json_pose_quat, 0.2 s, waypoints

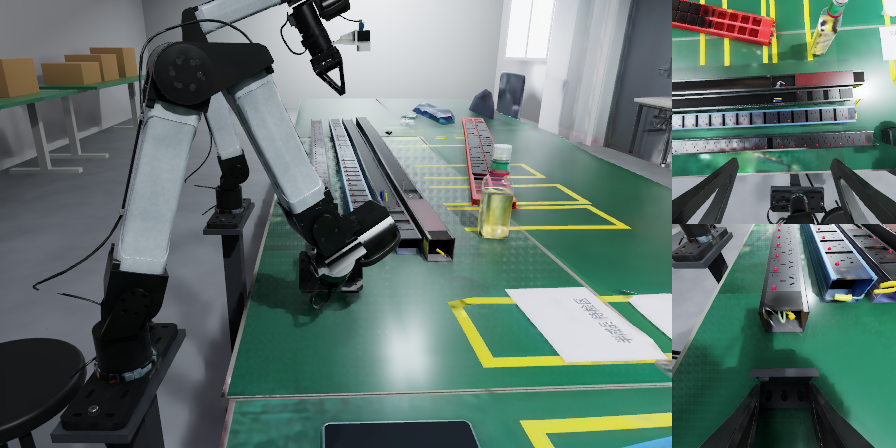R 250 -47 17, -8 81 -58, 100 7 -3, 50. L 271 356 314, 46 1 -89, 0 -100 -1, 95. Camera 269 -826 407, -1 94 -34, 100 1 0
{"right": {"position": [0.250, -0.047, 0.017], "rotation": [0.344, -0.611, -0.647, -0.300], "gripper": 0.050}, "left": {"position": [0.271, 0.356, 0.314], "rotation": [0.006, -0.971, 0.004, -0.237], "gripper": 0.095}}

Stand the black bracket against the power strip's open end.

{"right": {"position": [0.246, -0.019, 0.028], "rotation": [0.389, -0.585, -0.618, -0.352], "gripper": 0.011}}
